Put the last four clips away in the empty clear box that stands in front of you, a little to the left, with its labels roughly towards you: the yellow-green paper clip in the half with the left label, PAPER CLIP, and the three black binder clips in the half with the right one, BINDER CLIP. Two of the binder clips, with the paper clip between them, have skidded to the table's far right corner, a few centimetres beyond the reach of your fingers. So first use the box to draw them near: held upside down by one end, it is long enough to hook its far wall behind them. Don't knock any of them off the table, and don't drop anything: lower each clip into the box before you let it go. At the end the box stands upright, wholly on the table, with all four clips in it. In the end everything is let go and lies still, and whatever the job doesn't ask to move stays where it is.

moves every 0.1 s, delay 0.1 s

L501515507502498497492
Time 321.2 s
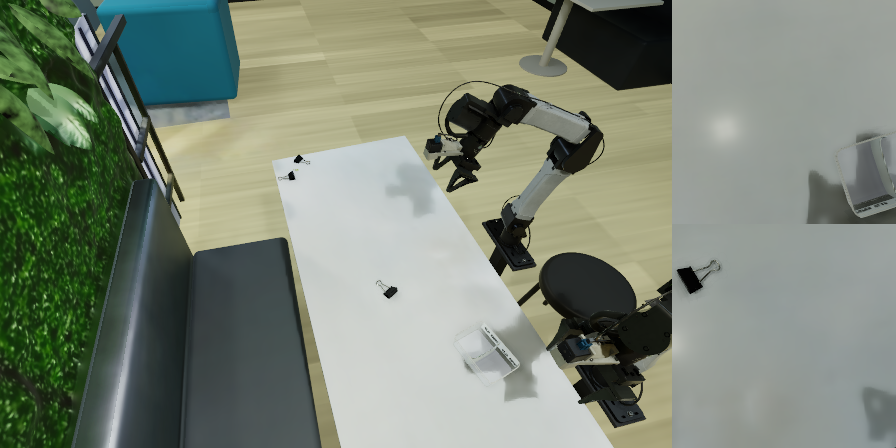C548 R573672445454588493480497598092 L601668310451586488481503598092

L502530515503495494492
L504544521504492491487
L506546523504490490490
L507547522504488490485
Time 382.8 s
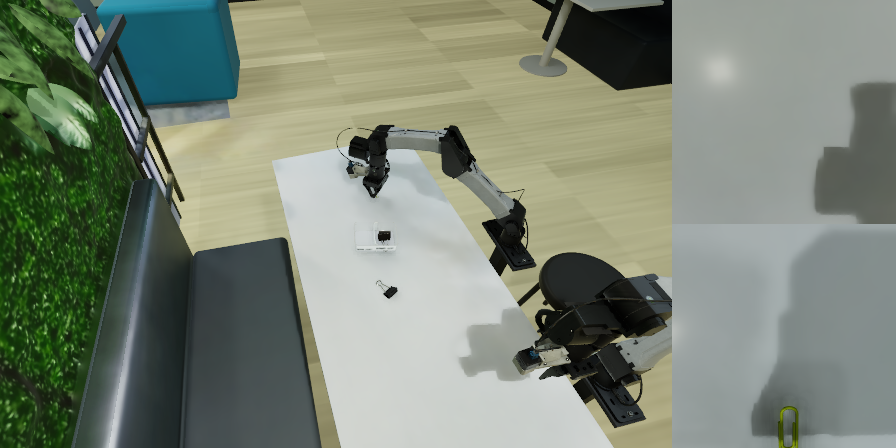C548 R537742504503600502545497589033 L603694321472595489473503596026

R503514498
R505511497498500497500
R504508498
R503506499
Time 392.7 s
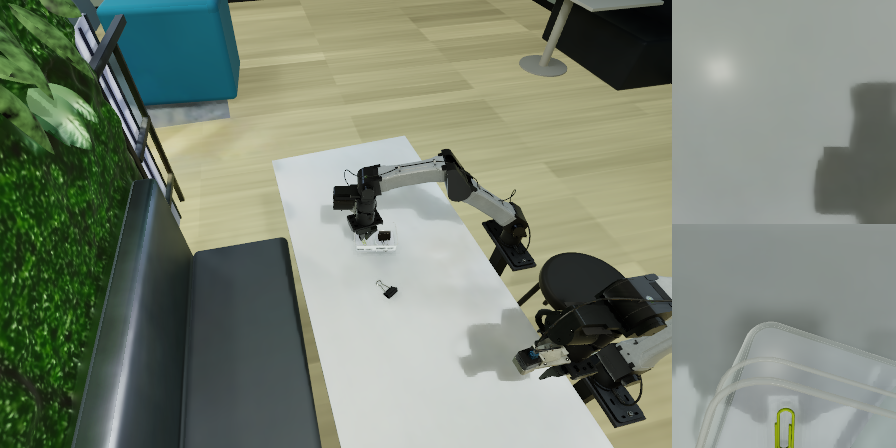C548 R523736446499600500594501534016 L603694321472595489473503596026

R510444481500496511509
R520465462499492507528
R525480443499488504523
R530489433499486501529
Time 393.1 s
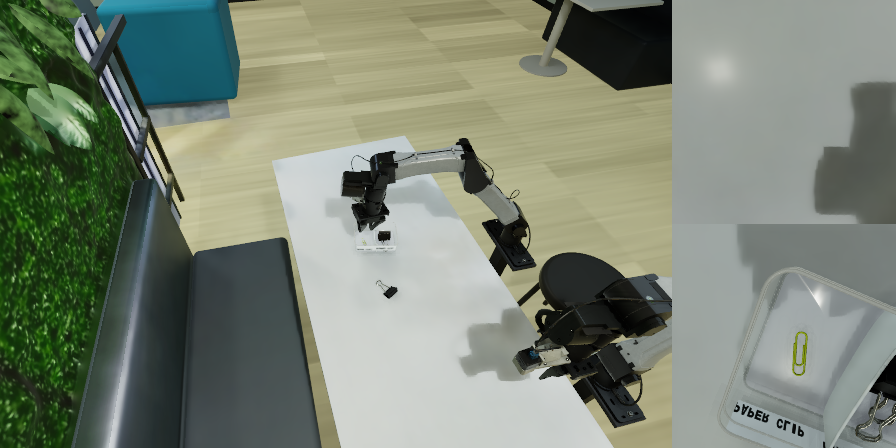C548 R526726440490600499592509538042 L603694321472595489473503596026

R530491431499486501518
R529491436499487502514
R529491439499488502506
R529491441499488501500
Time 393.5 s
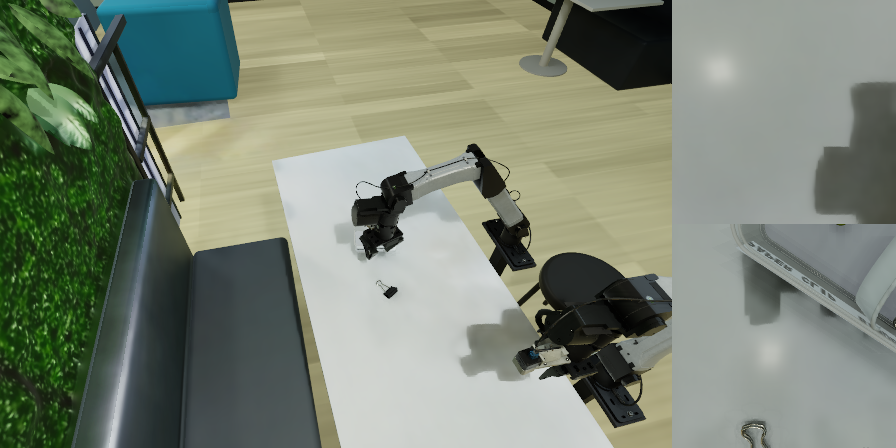C548 R534728418492600498583508555068 L603694321472595489473503596026

R528493442499488501500
R525493449499490501500
R523494457499492501500
R515493475499496501500
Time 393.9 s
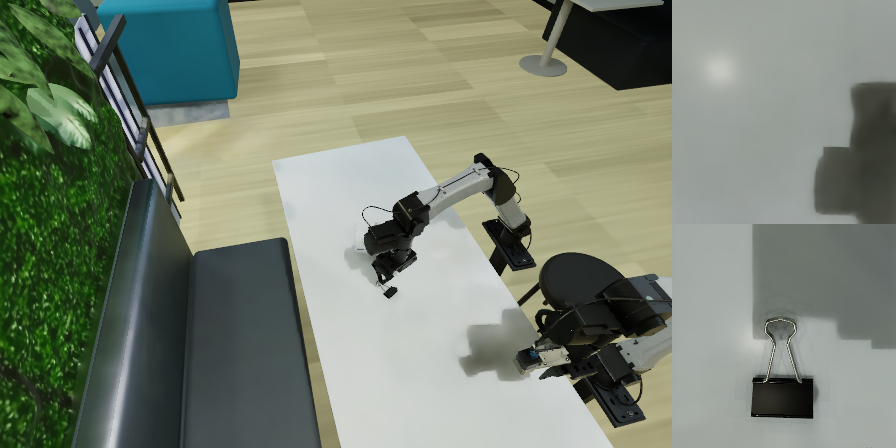C548 R542729400493600497574507567070 L603694321472595489473503596026

R509493489
R505493498
R504493500
R504493500
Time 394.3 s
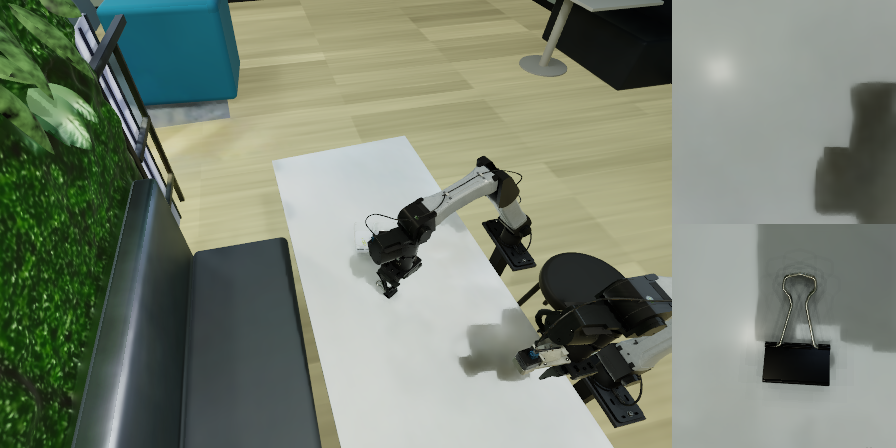C548 R544729395493600496572507569070 L603694321472595489473503596026

R504493500
R504493500
R503493499
R502492499
R501494499
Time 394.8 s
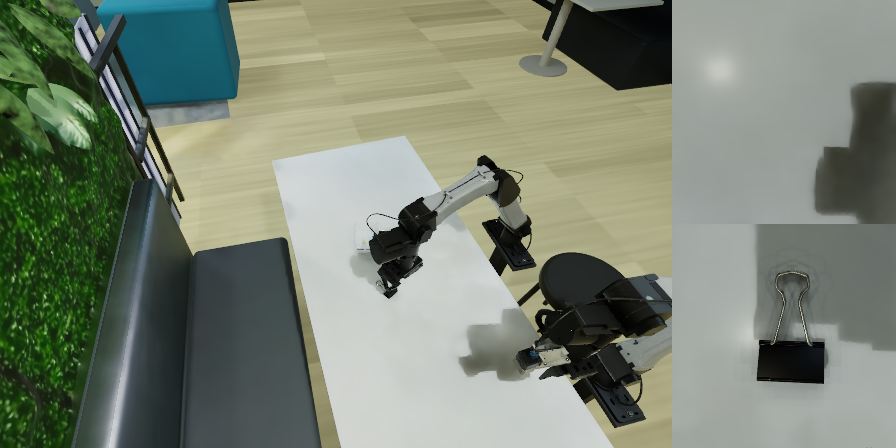C548 R544728396493600496573507568070 L603694321472595489473503596026

R501497498
hold
R501502499
hold
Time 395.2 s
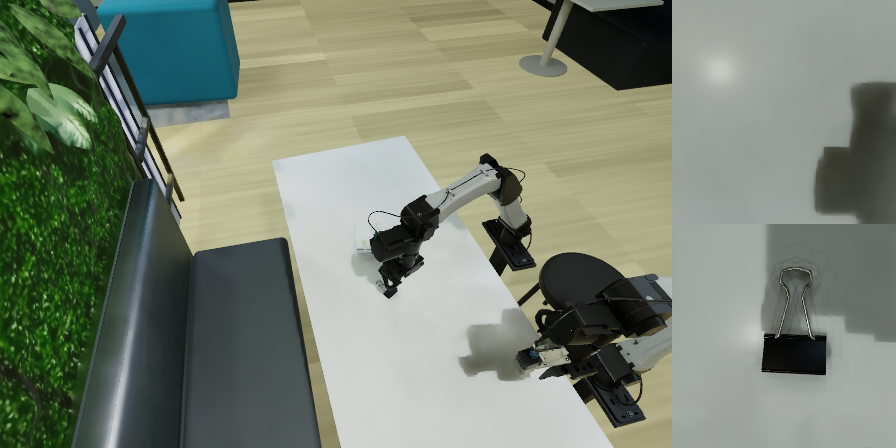C548 R545727395492600496573509568070 L603694321472595489473503596026

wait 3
R497510502501500498500
R495520504502500496500
R493532504503500493500
R491543505504500491500
R493545504504500491500
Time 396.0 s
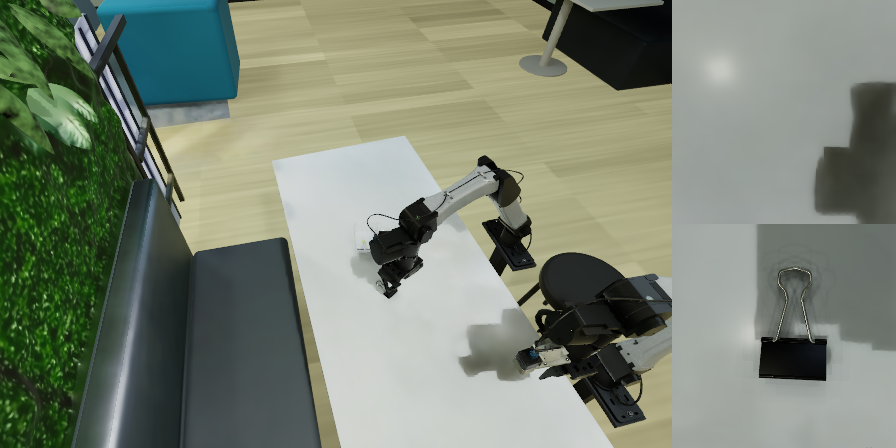C548 R544732395496600498573505568070 L603694321472595489473503596026

R495539504504500492500
R494528504502500494500
R493524503502500496500
R495519504501500497500
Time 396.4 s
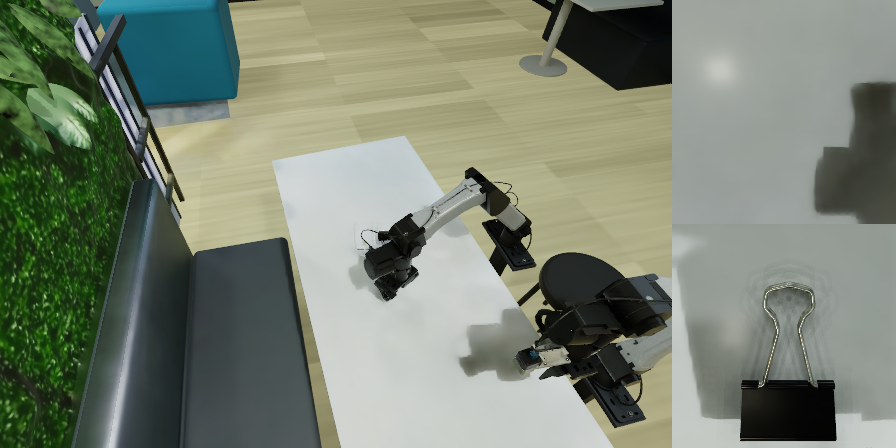C548 R544740395502600500573499568070 L603694321472595489473503596026

R496515504
R495512504501500498495
R496511504501500497495
R496511504501500497490
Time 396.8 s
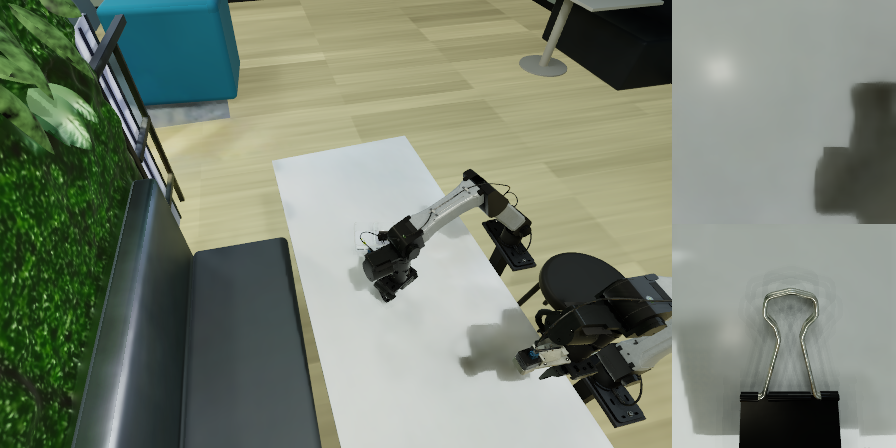C548 R544741395502600501573498568067 L603694321472595489473503596026

R496512504501500498490
R498510504501500498490
R500506502500500498490
R499502501500499499490
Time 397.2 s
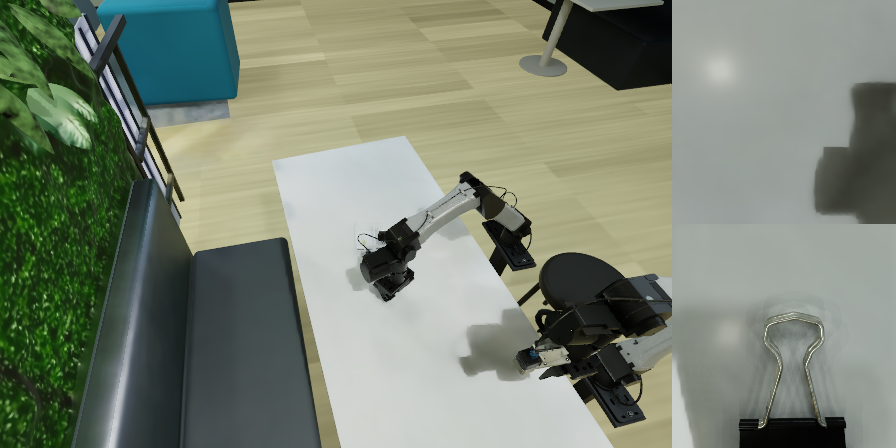C548 R543744396504600501573496568052 L603694321472595489473503596026

R499500499499499500490
R500500499500500500490
R501500499500500500490
R501500499500500500490
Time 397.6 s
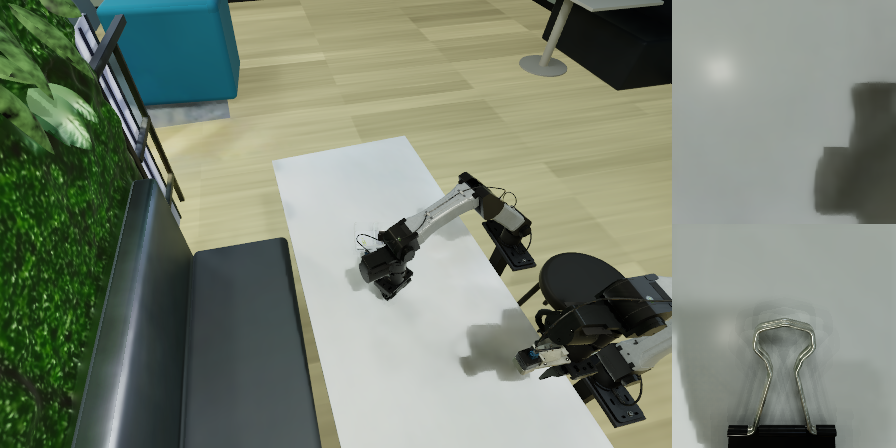C548 R543744396503600501573497569039 L603694321472595489473503596026

R501500499500500500495
R501500500500500500495
R501486500498500502495
R501471500497500505505
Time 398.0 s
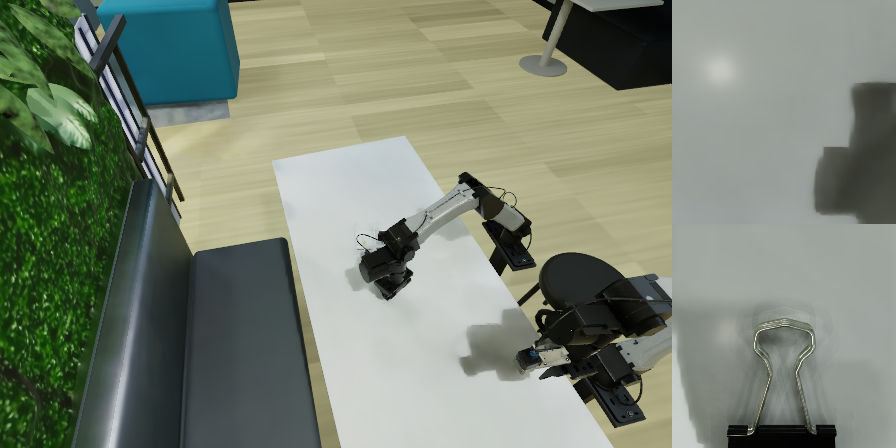C548 R543744396503600501573497569039 L603694321472595489473503596026

R501453499495500509500
R501436500494500512500
R500431507493504514500
R502437514493507513500
R504459536495517508500
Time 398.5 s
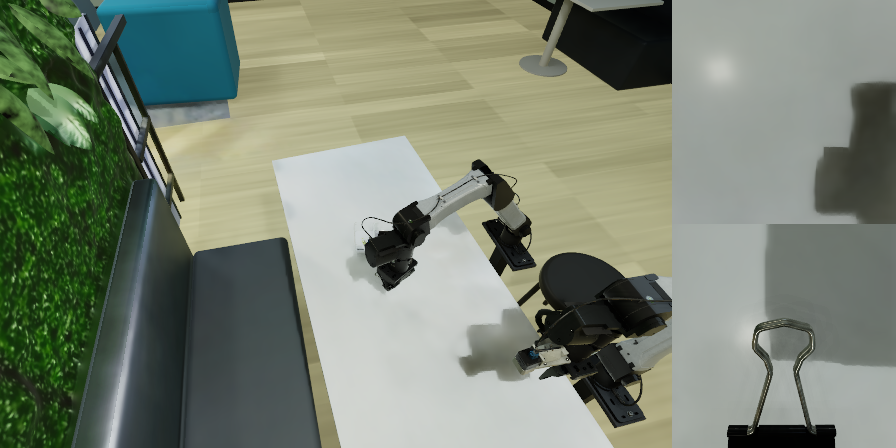C548 R542729396493600496573508568039 L603694321472595489473503596026

R503477554496526504500
R502490566496533502500
R502494569496536501500
R503495566496536501500
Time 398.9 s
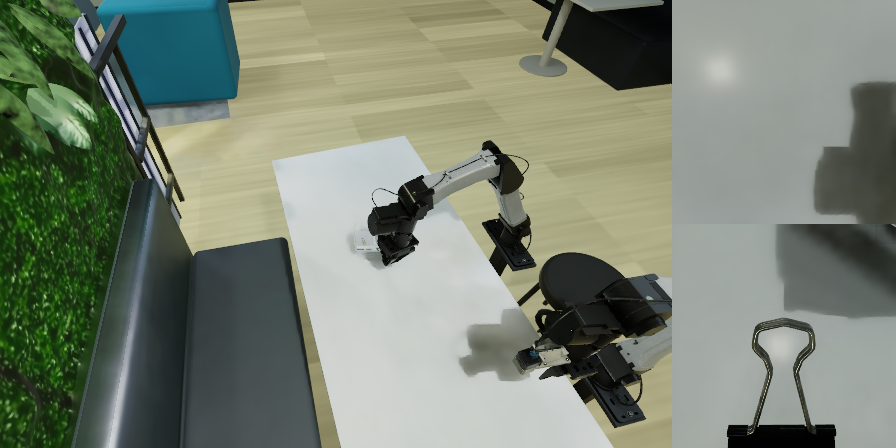C548 R542724413489599496588511547039 L603694321472595489473503596026

R502495564496537502500
R502495555497533502500
R503495547497529502500
R503493527498519502500
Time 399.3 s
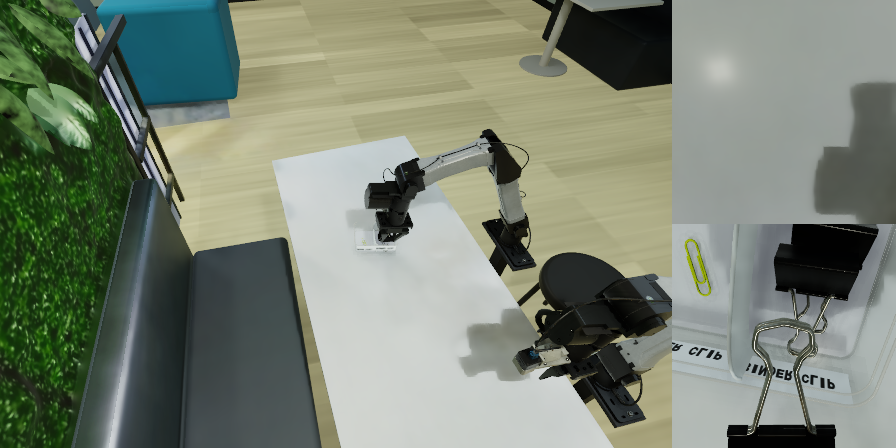C548 R541726434490599498599510512039 L603694321472595489473503596026

R503491511499510503500
R503489500499504503500
R503489499499502503500
R503489499499502503500
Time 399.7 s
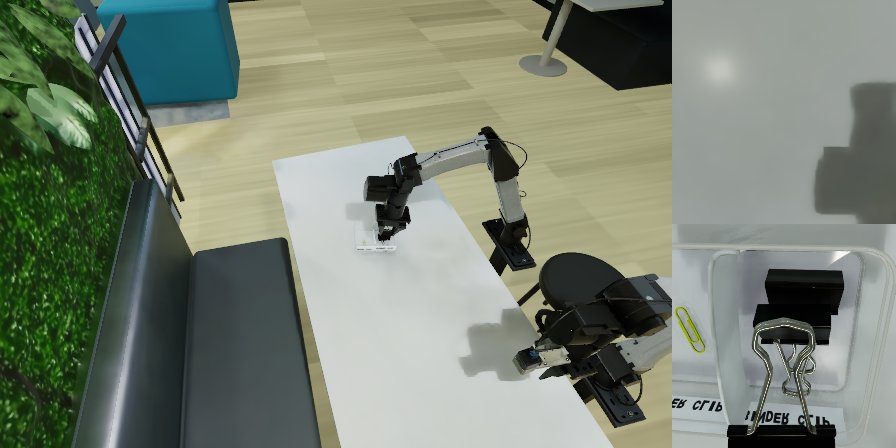C548 R541727439490600498600510500039 L603694321472595489473503596026

R503489499499502504500
R502490499500501503500
R501494499
hold
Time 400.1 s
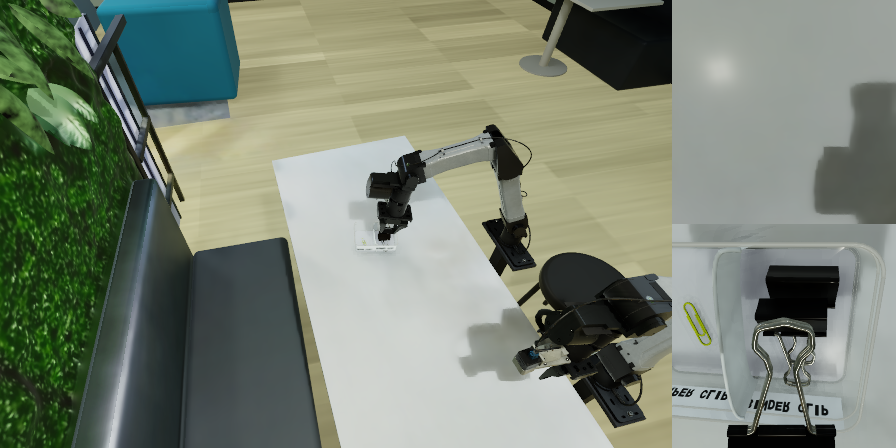C548 R541724439487599498599513499039 L603694321472595489473503596026

hold
hold
R500512499500500497490
R498523499500499494490
R498534499501499492490
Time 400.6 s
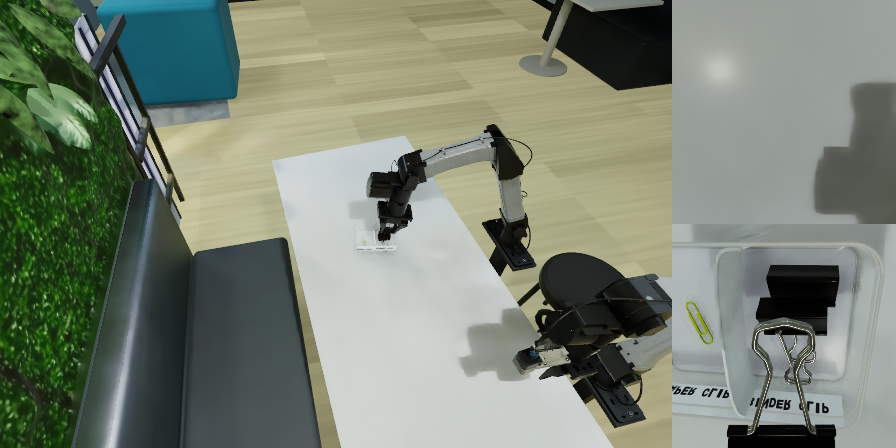C548 R541724439487599498599513498039 L603694321472595489473503596026

R497543499501499489490
R497540499501499490490
R497532499501499492490
R495518499500499496490
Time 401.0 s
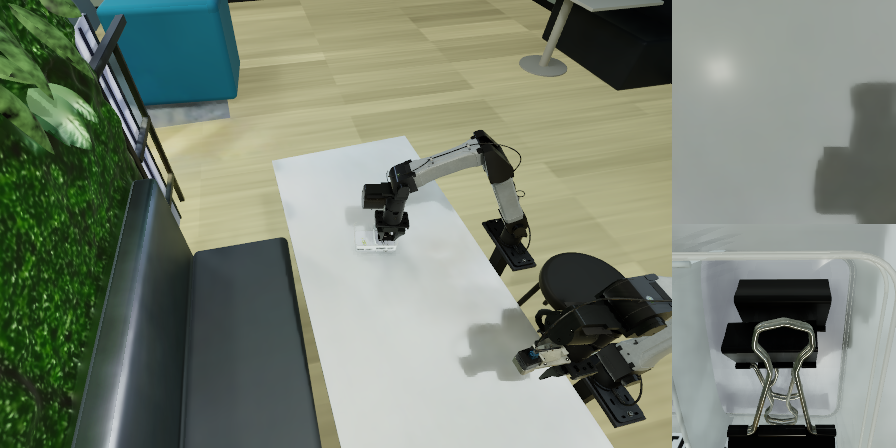C548 R542734439497600498600503498038 L603694321472595489473503596026

R494511499
R493507499500499499514
R493507499500499499507
R493507499
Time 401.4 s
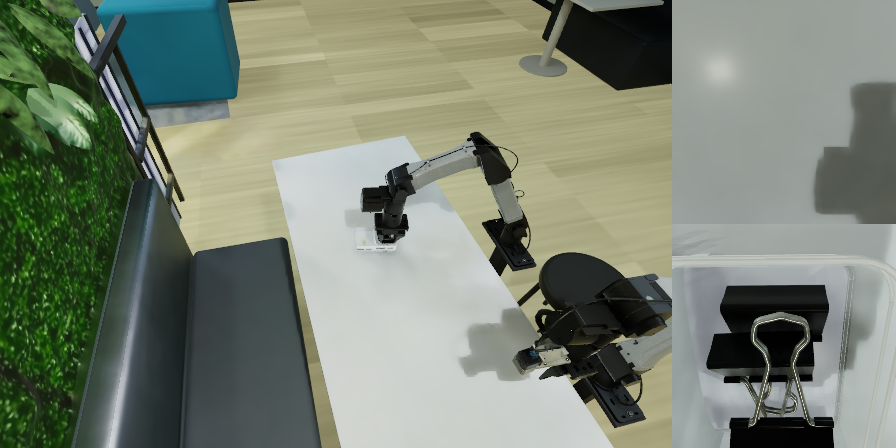C548 R542736439499600498600501498045 L603694321472595489473503596026

R494508499
R497508499
R499504499
hold
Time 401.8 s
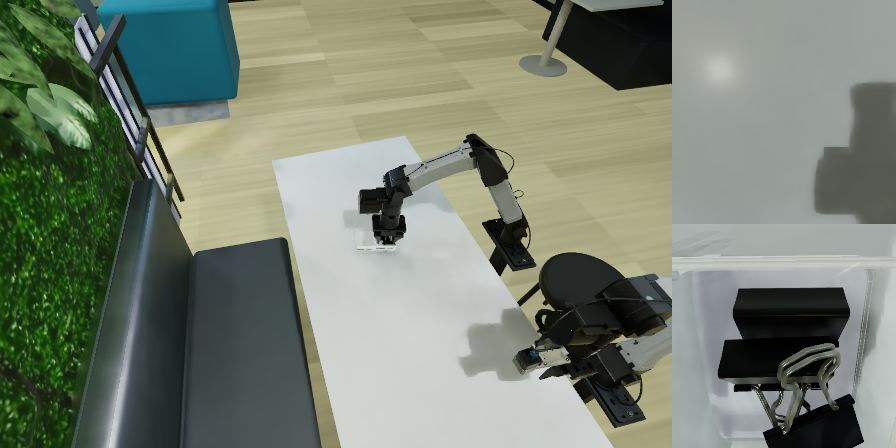C548 R541738439500600498600500498045 L603694321472595489473503596026

R499491499500499503500
R499484499500499505500
R501470500500500508504
R501456500499500511500
